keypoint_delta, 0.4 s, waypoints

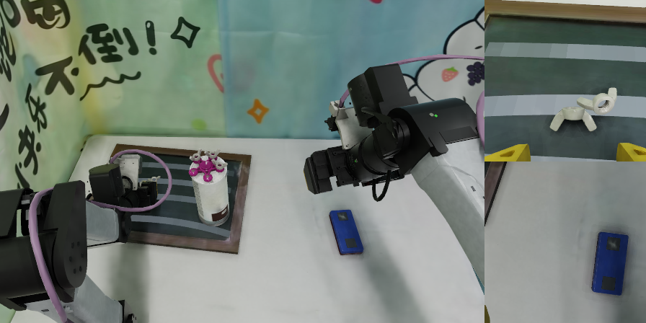R 172 465 370, -10 89 45, 97 0 23, 90. L -265 676 500, -1 56 83, 100 0 1, 46. Camera 726, -1 76 65, 100 1 0

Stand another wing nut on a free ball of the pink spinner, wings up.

R500500500504500502496500500 L499519519498498500507499501
